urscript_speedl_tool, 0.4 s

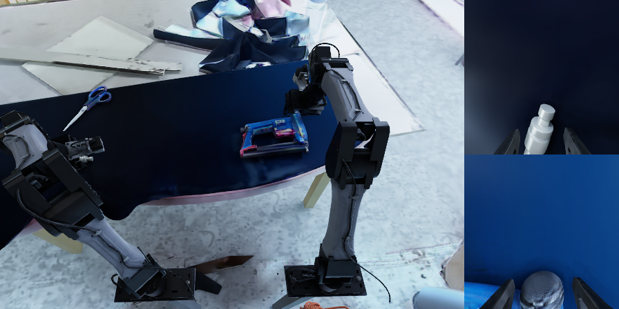R 203 703 617, -23 94 27, 97 20 12, 61. L -462 724 448, 11 91 39, 33 34 -88, 45. Camera 831, 0 84 54, 100 0 0

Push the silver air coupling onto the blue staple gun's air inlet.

speedl(in_tool([-0.001, 0.001, 0.003, 0.00, -0.01, 0.01]), a=5) # right
rq_move(178) # right
speedl(in_tool([0.008, -0.005, 0.006, 0.00, 0.00, 0.01]), a=5) # left
rq_move(238) # left
